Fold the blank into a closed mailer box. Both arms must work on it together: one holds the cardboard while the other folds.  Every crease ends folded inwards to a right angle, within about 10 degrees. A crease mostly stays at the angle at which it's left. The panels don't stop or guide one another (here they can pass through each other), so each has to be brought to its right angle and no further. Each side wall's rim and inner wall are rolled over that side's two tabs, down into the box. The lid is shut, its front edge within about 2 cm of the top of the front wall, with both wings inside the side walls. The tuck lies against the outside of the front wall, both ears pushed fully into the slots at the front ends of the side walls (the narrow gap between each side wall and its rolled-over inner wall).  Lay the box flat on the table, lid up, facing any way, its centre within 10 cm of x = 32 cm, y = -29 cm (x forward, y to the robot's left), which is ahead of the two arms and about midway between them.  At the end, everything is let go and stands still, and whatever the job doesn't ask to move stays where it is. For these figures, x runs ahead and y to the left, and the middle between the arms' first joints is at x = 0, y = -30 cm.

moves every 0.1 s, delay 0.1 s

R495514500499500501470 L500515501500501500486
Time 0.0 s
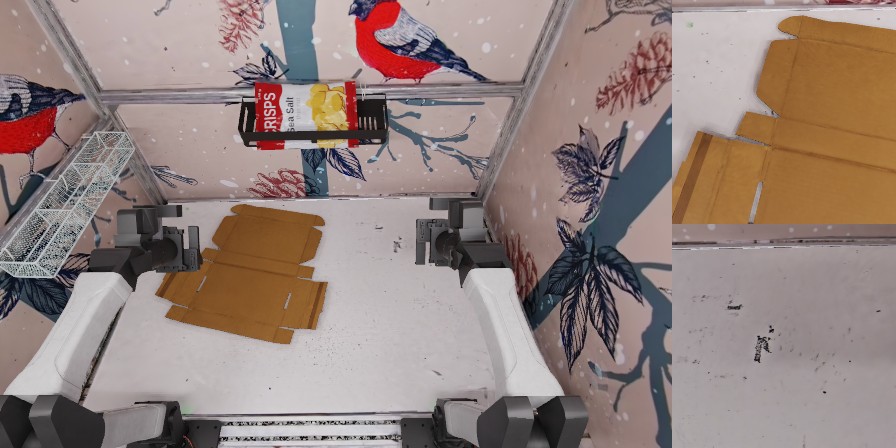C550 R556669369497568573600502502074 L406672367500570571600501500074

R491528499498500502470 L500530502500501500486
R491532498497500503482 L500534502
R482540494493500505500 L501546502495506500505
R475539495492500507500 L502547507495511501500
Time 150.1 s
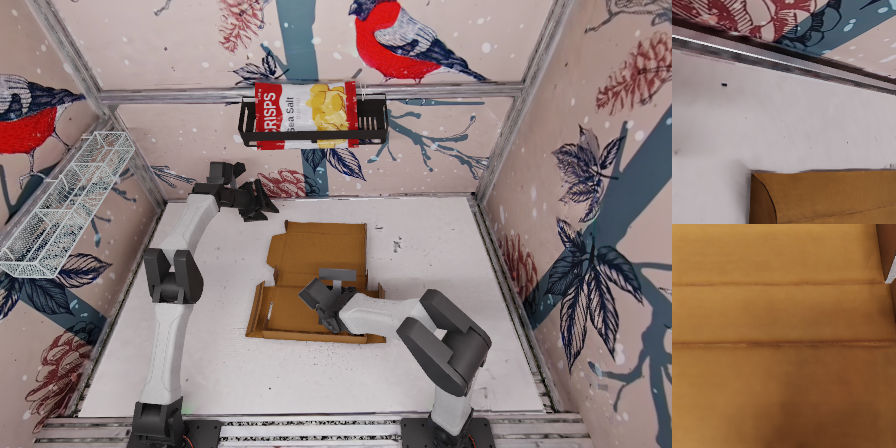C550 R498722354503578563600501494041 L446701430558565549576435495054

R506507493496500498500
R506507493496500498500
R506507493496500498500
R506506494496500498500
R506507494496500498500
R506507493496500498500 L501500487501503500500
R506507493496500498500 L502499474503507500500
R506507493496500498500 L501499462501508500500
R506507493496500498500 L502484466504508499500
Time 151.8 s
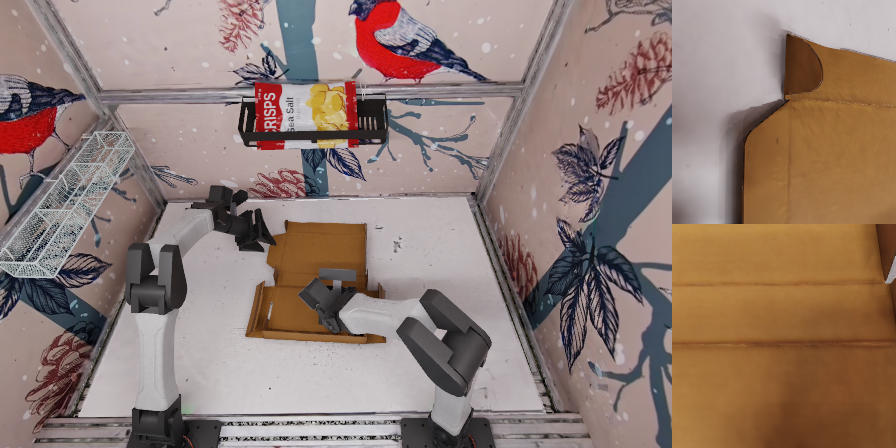C550 R498722354503578563600501494041 L445711406561573531578437498054

R506507494496500498500 L503500496498505498500
R506507493496500498500 L503501500499504498500
R506507493496500498500 L503503505500503498500
R506507493496500498500 L503506506500502498500
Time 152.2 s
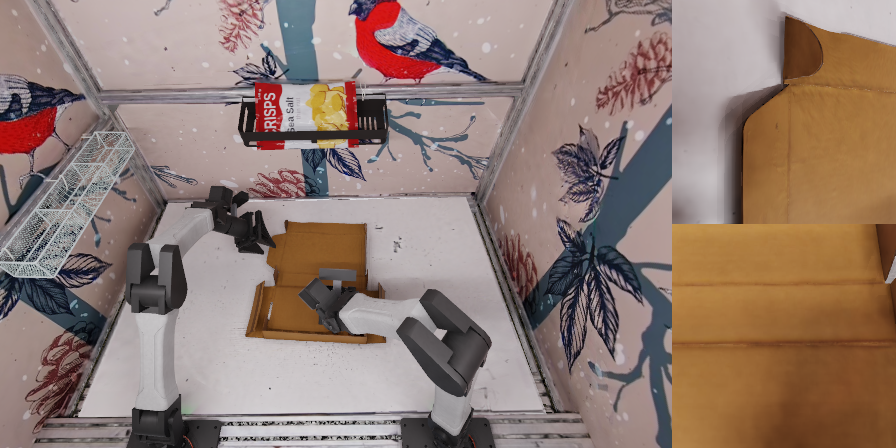C550 R498722354503578563600501494041 L445712404561574528578437497054

R506507493496500498500 L503507505500502498500
R506507493496500498500 L503507504501502497500
R506507493496500498500 L503506505501501497500
R506507493496500498500 L503507504
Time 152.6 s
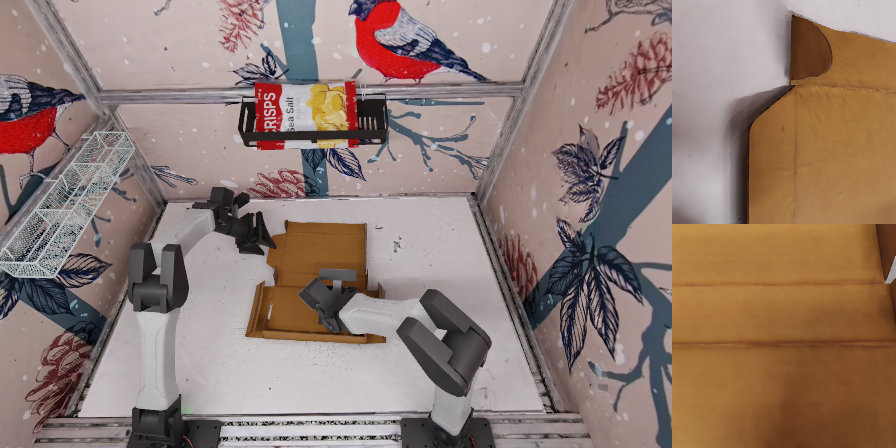C550 R498722354503578563600501494041 L445713405561574527578437497054

R506507493496500498500 L503509503500501498500
R506507493496500498500 L503509502
R506507494496500498500 L502509502
R506507493496500498500 L502509502
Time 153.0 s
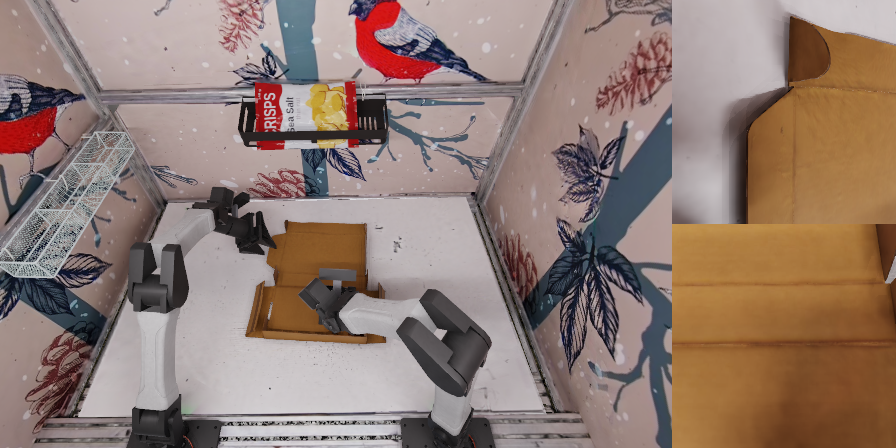C550 R498722354503578563600501494041 L445713405561574527577437497054

R506507493496500498500 L503509502
R506507494496500498500 L502508502
R506507493496500498500 L502508502
R506507493496500498500 L502507502
R506507493496500498500 L502503502
R506507493496500498500 L501498503
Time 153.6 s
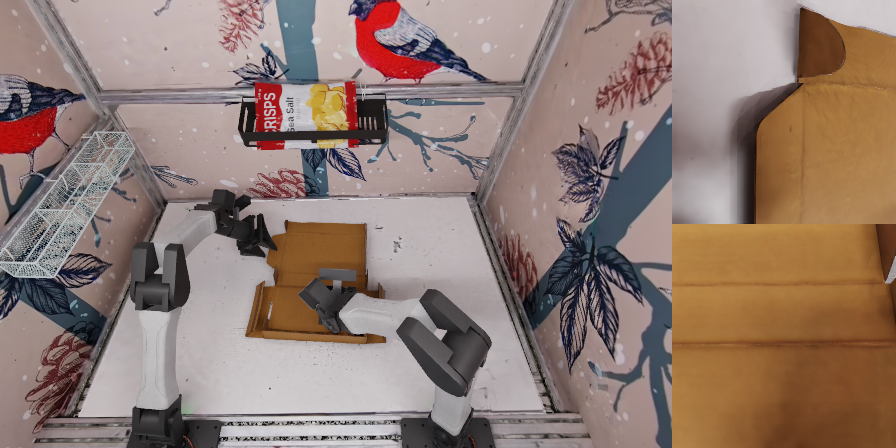C550 R498722354503578563600501494041 L446716405562574526577436497054

R506507493496500498500 L501497503
R506507493496500498500 L500497502
R506507493496500498500 L500498501
R506507493496500498500 L500498501
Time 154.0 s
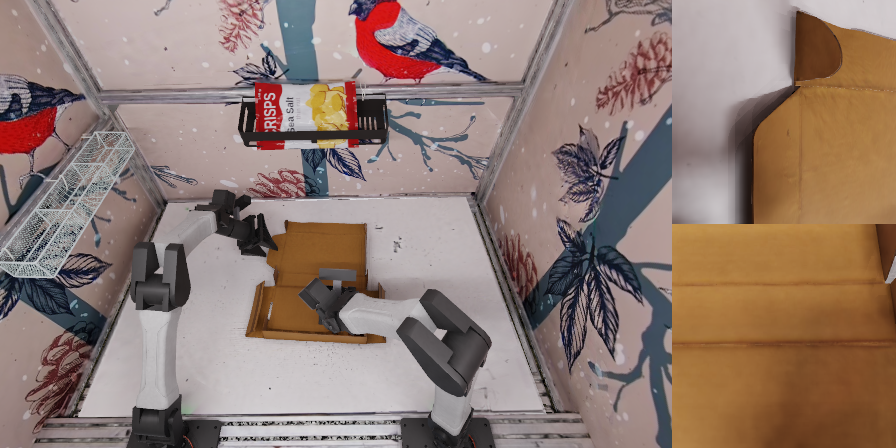C550 R498722354503578563600501494041 L446716405563573526576435497054

R506507493496500498500 L500498501
R506507493496500498500
R506507494496500498500
R506507493496500498500
R506507493496500498500
R506507493496500498500
R506507493496500498500
R506507493496500498500
R506507493496500498500
R506507493496500498500
R506507493496500498500
R506507494496500498500
R506507493496500498500
R506507493496500498500
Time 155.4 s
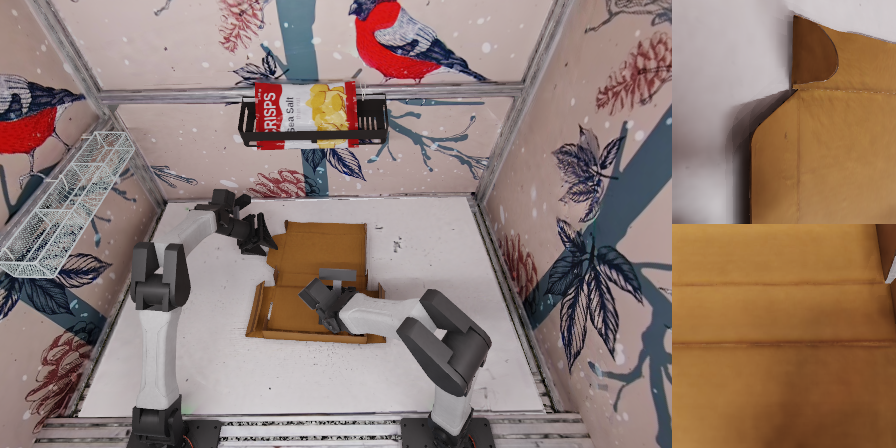C550 R498722354503578563600501494041 L446715406563573527576435496054

R506507494496500498500
R506507493496500498500 L503500498
R506507493496500498500 L507500498
R506507493496500498500 L511501498
R506507493496500498500 L513501498
R506507493496500498500 L516501498
R506507493496500498500 L518501498499499500500
R506507494496500498500 L516501498
R506507493496500498500 L512501499
R506507493496500498500 L506502500
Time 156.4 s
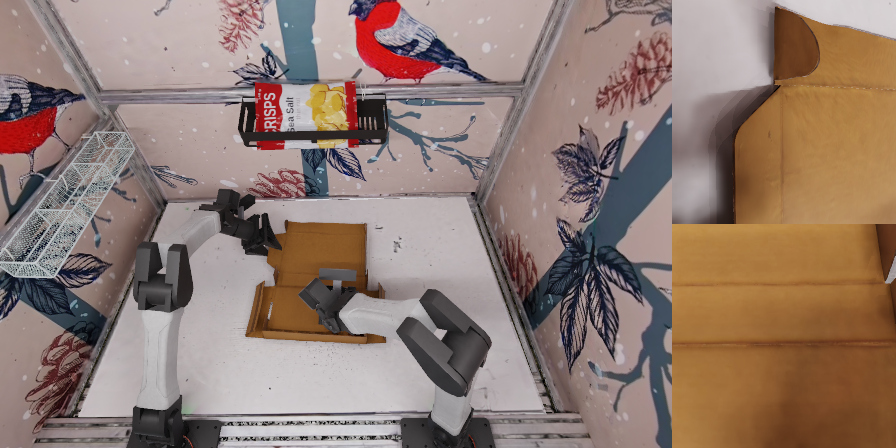C550 R498722354503578563600501494041 L450715405564573526576435495054

R506507493496499498500 L502502500
R506507493496500498500 L504499500
R506507493496500498500 L506496500
R506507493496500498500 L509492500
R506507493496499498500 L511488500
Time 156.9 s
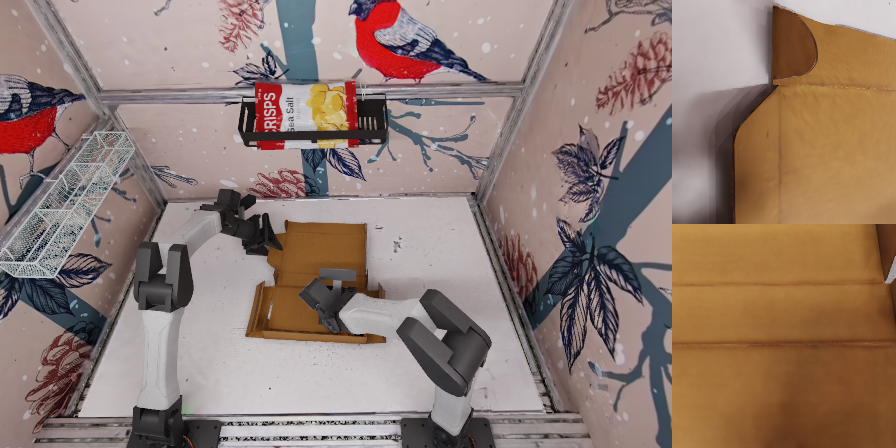C550 R498722354503578563600501494041 L450715405564573526576435496054

R506507493496500498500 L514486500
R506507493496500498500 L515485499
R506507493496500498500 L514487497
R506507493496499498500 L512489496
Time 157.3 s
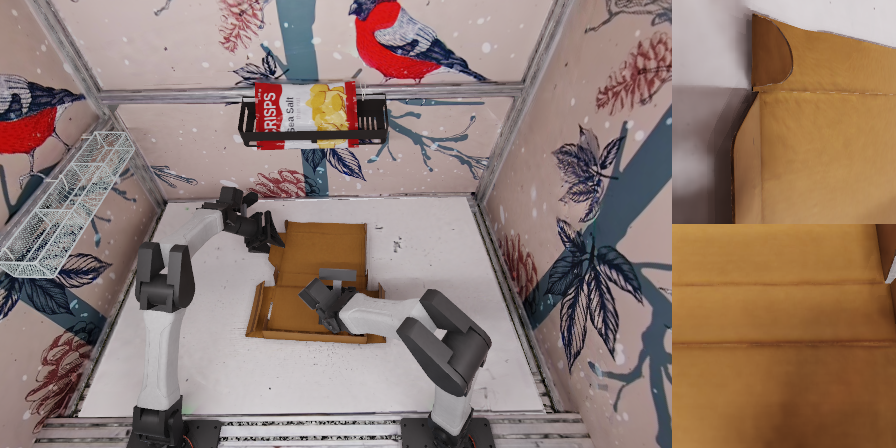C550 R498722354503578563600501494041 L453713406564572526575434495054

R506507493496499498500 L510490496498498502500
R506507493496499498500 L509490496498498502500
R506507493496500498500 L509490497499498502500
R506507493496500498500 L509492497499498502500
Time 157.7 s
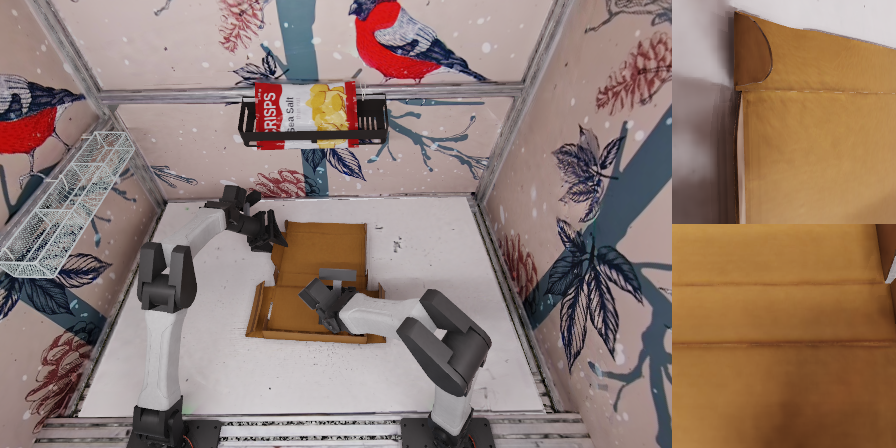C550 R498722354503578563600501494041 L455712405564572526575435495054

R506507493496500498500 L508494497499498502500
R506507494496500498500 L508493497
R506507493496499498500 L507493497
R506507493496500498500 L506493497
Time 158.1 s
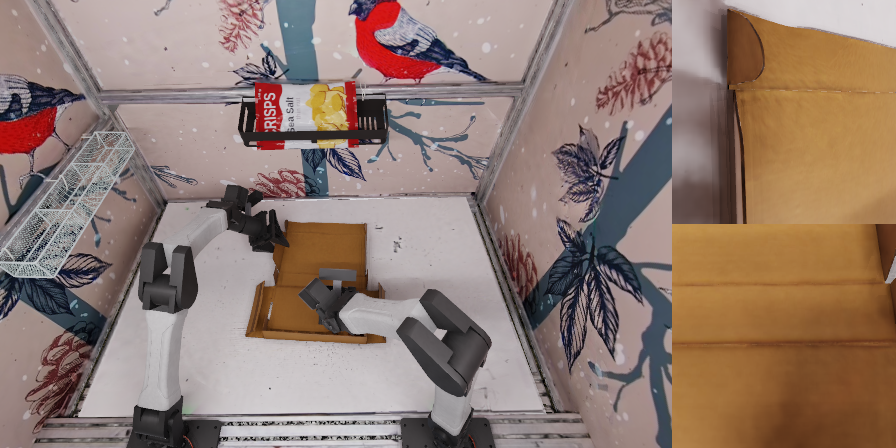C550 R498722354503578563600501494041 L456712405564572526576435495054

R506507493496500498500 L505493498
R506507493496500498500 L505493498
R506507493496500498500 L505493498
R506507493496499498500 L504493498
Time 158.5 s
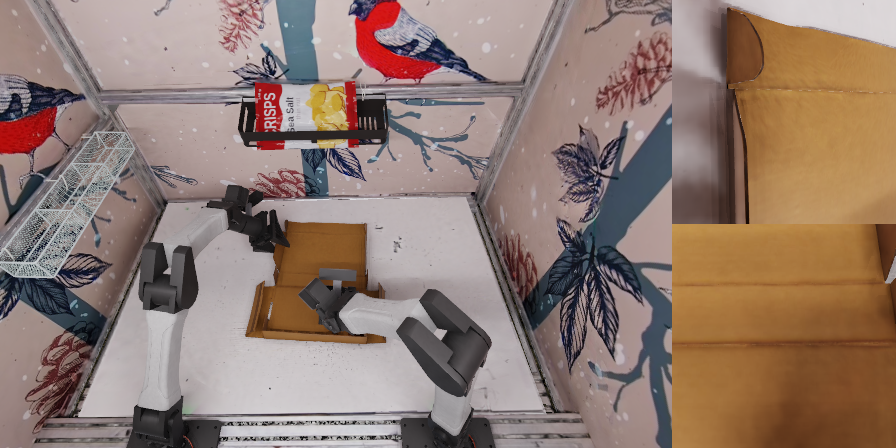C550 R498722354503578563600501494041 L456712405564573526576435495054

R506507493496499498500 L503493498
R506507493496499498500 L501492499
R506507493496500498500 L499492500
R506507493496500498500 L499492500
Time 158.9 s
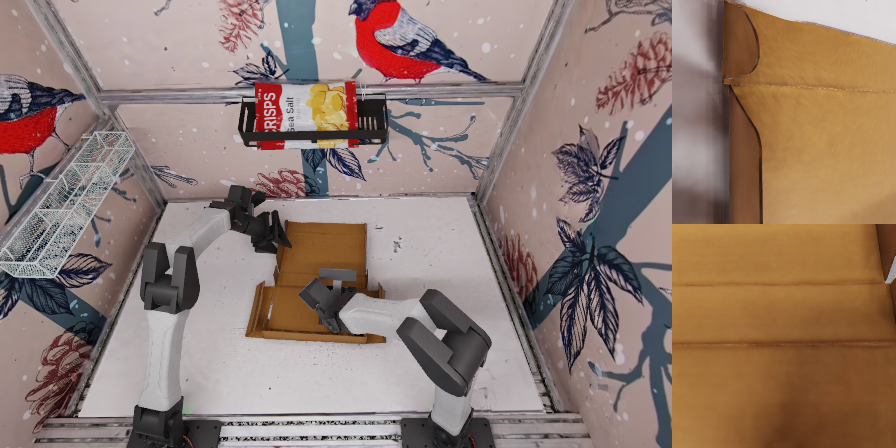C550 R498722354503578563600501494041 L457712405563574525577436497054

R506507493496499498500 L499494501
R506507493496499498500 L499497501
R506507493496500498500
R506507493496500498500
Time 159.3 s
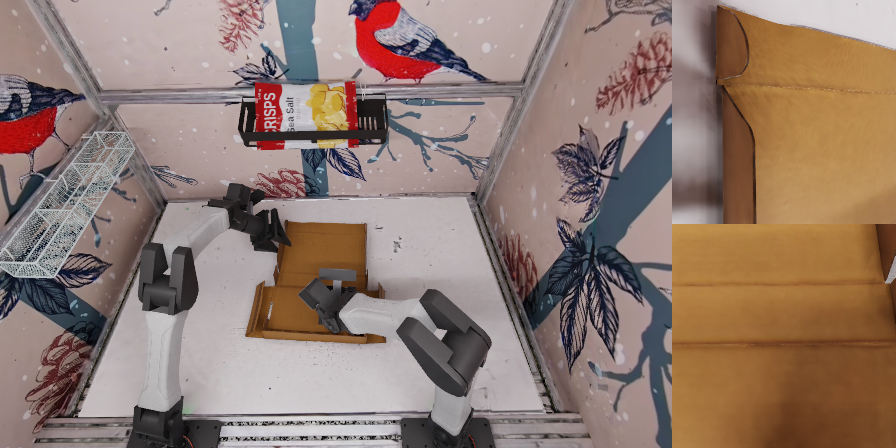C550 R498722354503578563600501494041 L457710405563574526577436497054

R506507493496499498500 L499502500
R506507493496499498500 L499502500
R506507493496499498500 L499502500
R506507493496499498500
R506507493496500498500 L500502500
R506507493496500498500
R506507493496499498500
R506507493496499498500
R506507493496500498500
R506507493496500498500
R506507493496499498500
R506507493496499498500 L494506498499499505500
R506507493496500498500 L489511496498499510500
R506507493496500498500 L483514494497498516500
R506507493496499498500 L478515490496498521500
R506507493496499498500 L481513489497499524500
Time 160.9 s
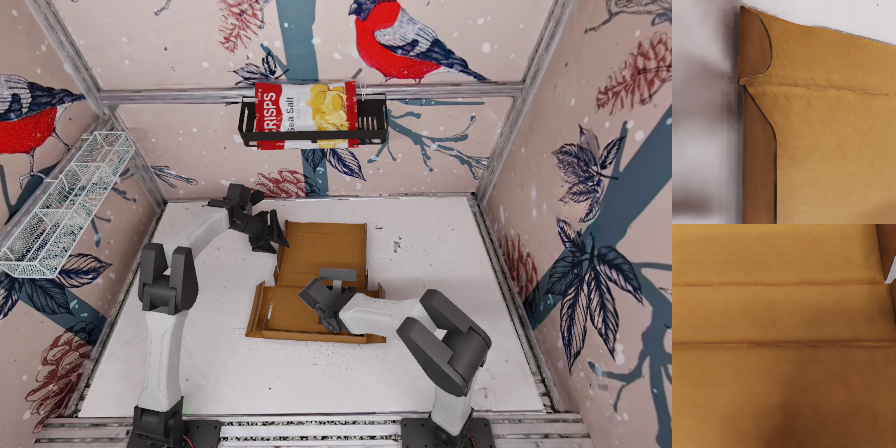C550 R498722354503578563600501494041 L454712404556578527581442499054

R506507493496500498500 L485508490498500525500
R506507493496499498500 L490504491499501525500
R506507493496499498500 L491503492499502524500
R506507493496499498500 L489505491498502524491
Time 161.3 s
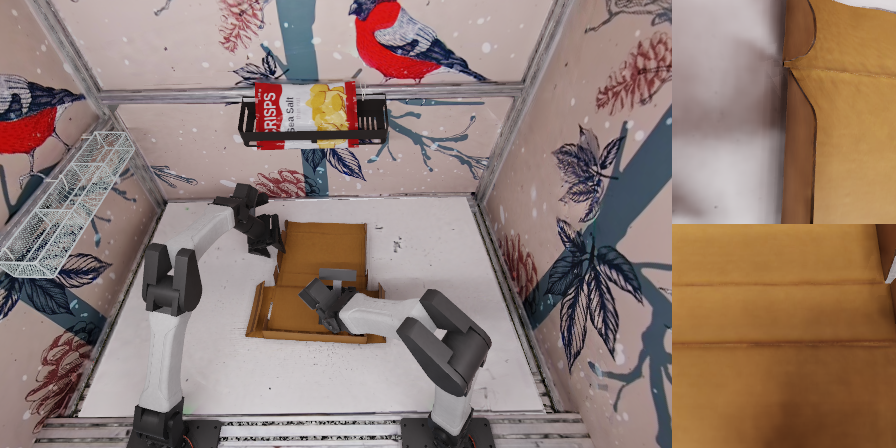C550 R498722354503578563600501494041 L451714402538589526592460500054

R506507493496500498500 L487508489496501524491
R506507493496499498500 L486513487494501524492
R506507493496499498500 L486517484492501525500
R506507493496499498500 L487523483490501525490
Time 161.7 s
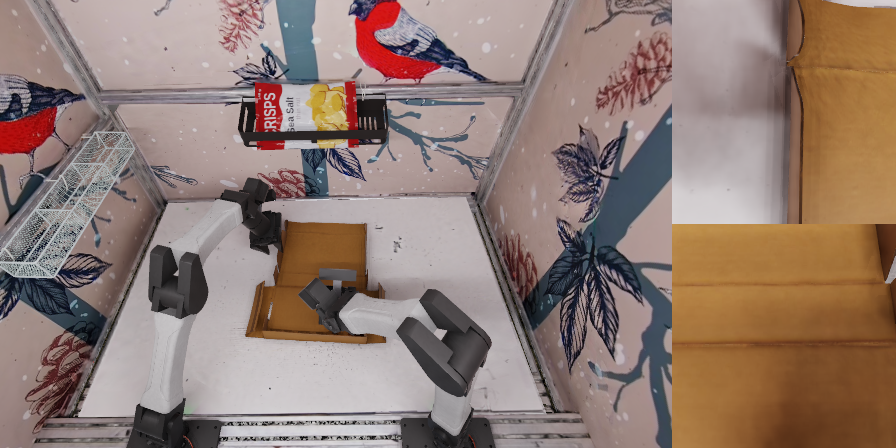C550 R498722354503578563600501494041 L450710401522593529598478498040

R506507493496499498500 L487527481488502525500
R506507493496499498500 L492527485489502521490
R506507493496499498500 L497525490491502517500
R506507493496499498500 L504521498495503509494
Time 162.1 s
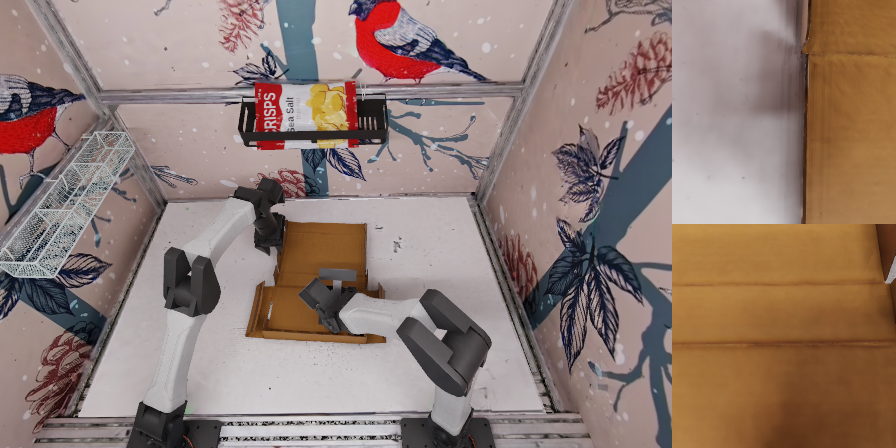C550 R498722354503578563600501494041 L450712400505597526600496497027

R506507493496500498500 L510519504498503503500
R506507493496499498500 L507519502497502502500
R506507493496499498500 L503519500496502502500
R506507493496499498500 L501521496495501502500
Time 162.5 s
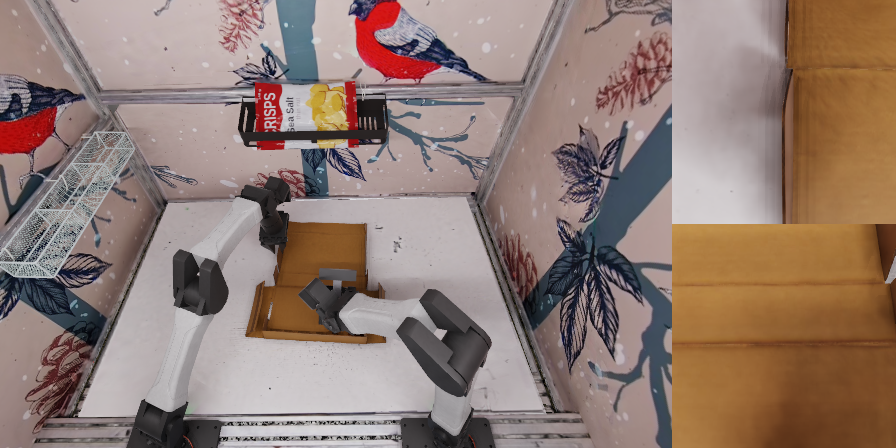C550 R498722354503578563600501494041 L453711402504596528600498495023

R506507493496500498500 L500522493494501503500
R506507493496500498500 L499522492494501503500
R506507493496499498500 L499522492494501503500
R506507493496499498500 L499521493494501503500
R506507493496499498500 L499518493494501503500
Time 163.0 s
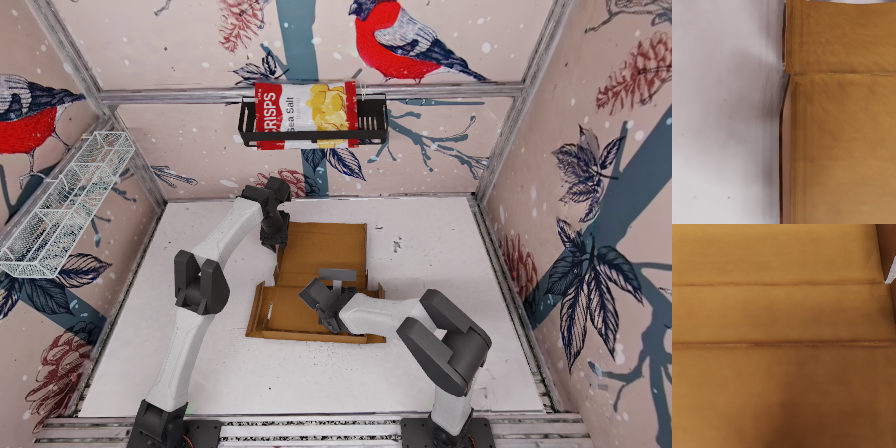C550 R498722354503578563600501494041 L453712403504596528600498495023

R506507493496499498500 L499512494496501502500
R506507493496500498500
R506507493496500498500 L501490503
R506507493496500498500 L501489504503500499500
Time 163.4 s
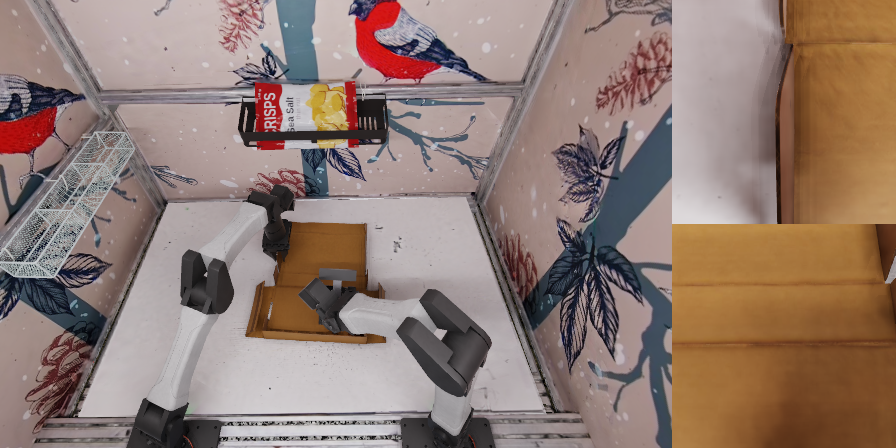C550 R498722354503578563600501494041 L453719400501598521600500495023

R506507493496499498500 L500490504503500499500
R506507493496499498500 L501490504503500499500
R506507493496499498500 L501490504
R506507493496499498500 L501490504
R506507493496500498500 L501490504
R506507493496499498500 L500491504
R506507493496499498500 L500492503
R506507493496499498500 L500493502
R506507493496500498500 L500494502
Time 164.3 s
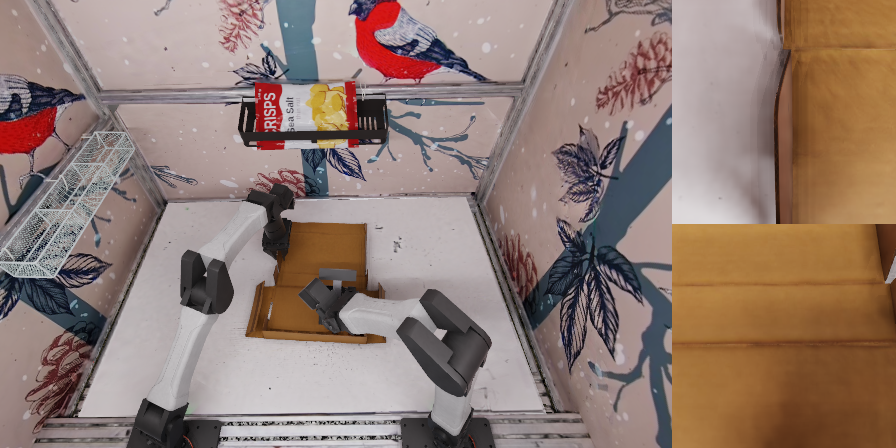C550 R498722354503578563600501494041 L453718400501598522600500494023

R506507493496499498500 L500497501
R506507493496499498500
R506507493496499498500 L499502499
R506507493496499498500 L499503499
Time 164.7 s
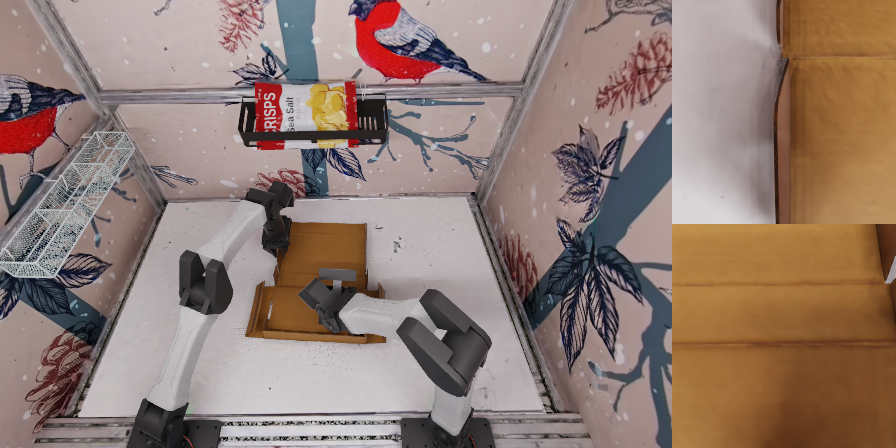C550 R498722354503578563600501494041 L453716401502597524600499494023

R506507493496500498500 L499504499
R506507493496500498500 L499504499
R506507493496499498500 L499504499499500500492
R506507493496499498500 L499504499499500500492
R506507493496499498500 L499504499499500500487
R506507493496499498500 L499503499499500500491
